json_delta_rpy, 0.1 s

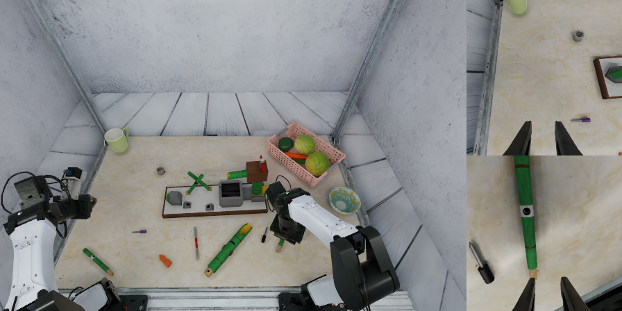R 196 -253 60, -2 -15 -99, -50 -85 14, 26. L 268 395 199, 67 -3 -74, -4 -100 1, 26. Camera -127 -64 881, 65 0 -76, -1 -100 0

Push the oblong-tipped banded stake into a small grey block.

{"right": {"position": {"x": 3.1, "y": 0.1, "z": -0.3}, "rotation": {"roll": 1.8, "pitch": 1.0, "yaw": 0.1}}}
